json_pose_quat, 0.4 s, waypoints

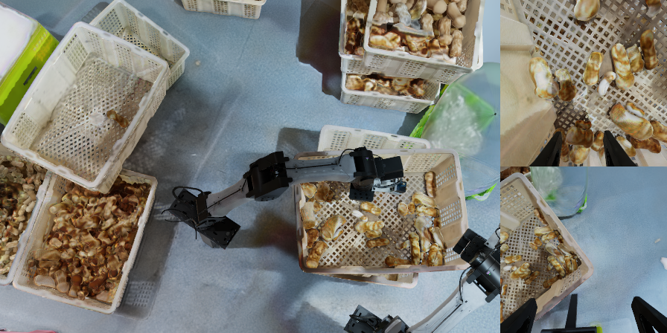R 279 -362 679, 46 -2 -89, -3 -100 1, 95. L 309 -38 472, 8 -14 -99, -91 -41 -2, 42. Camera -241 -17 2209, 24 16 -96, 56 -83 0
{"right": {"position": [0.279, -0.362, 0.679], "rotation": [0.007, 0.971, -0.014, 0.237], "gripper": 0.095}, "left": {"position": [0.309, -0.038, 0.472], "rotation": [0.036, 0.838, -0.540, 0.072], "gripper": 0.042}}

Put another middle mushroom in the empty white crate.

{"left": {"position": [0.316, -0.095, 0.382], "rotation": [0.058, 0.791, -0.604, 0.076]}}
